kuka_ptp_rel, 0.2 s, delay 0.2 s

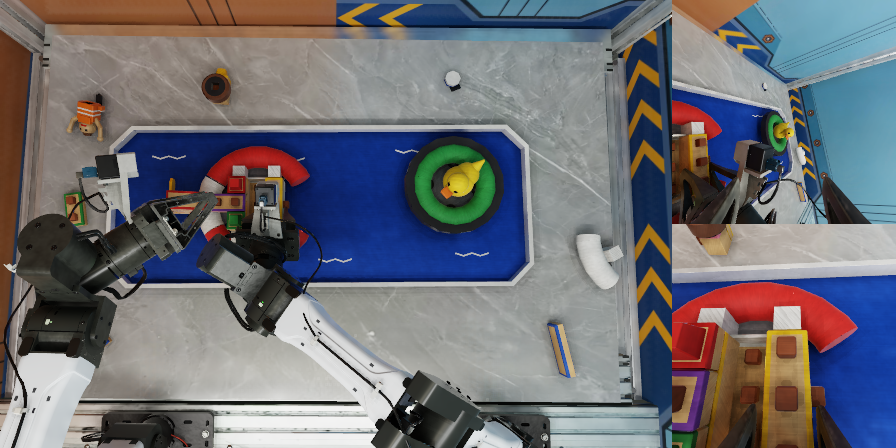R joints 55 135 106 -31 36 47, 396 98 56, 72 1 -70, -1 -100 -3, 41. L joints -2 81 54 4 49 -49, 391 171 245, 59 -77 -26, -16 -43 89, 61. Camera 301 -10 860, 10 -1 -100, 1 -100 1

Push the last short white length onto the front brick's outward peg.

R: PTP_REL {A1 1.18, A2 -2.48, A3 -1.02, A4 -2.62, A5 0.49, A6 1.62}
R: GRIP(40.1)
L: PTP_REL {A1 1.33, A2 2.85, A3 4.92, A4 -7.19, A5 -1.22, A6 9.46}
L: GRIP(57.5)
